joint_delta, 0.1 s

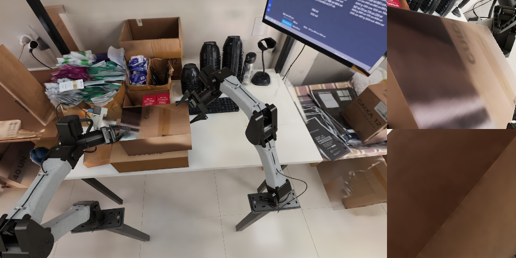R joints 27 131 133 -81 -67 57, 340 -30 250, -36 85 -38, -55 -52 -65, 92. L joints -6 60 46 -17 50 -23, 280 221 254, 47 -82 -34, -45 -55 70, 92. Camera -179 -32 907, 55 -3 -83, -10 -99 -3

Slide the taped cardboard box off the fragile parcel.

R506422411532449477500 L448512541477559488500
